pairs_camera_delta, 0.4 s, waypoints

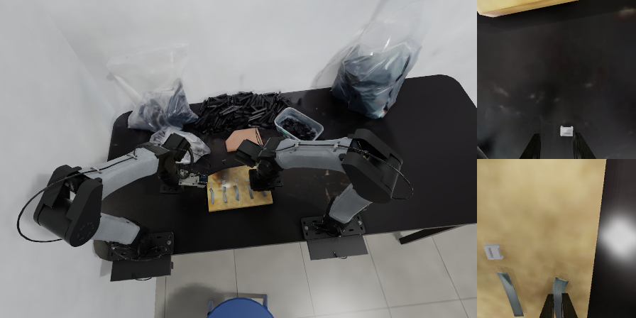R 84 99 879, -2 47 88, 100 -7 6, 9. L -211 97 893, 2 43 90, -2 90 -43, 30. Camera 854, -2 -48 -88

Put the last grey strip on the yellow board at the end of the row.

R: position x=-2 y=-3 z=-1 rotation rx=+0.9 ry=-0.1 rz=+0.2 grip=-9 | L: position x=-4 y=+6 z=+2 rotation rx=-0.5 ry=+0.9 rz=+0.4
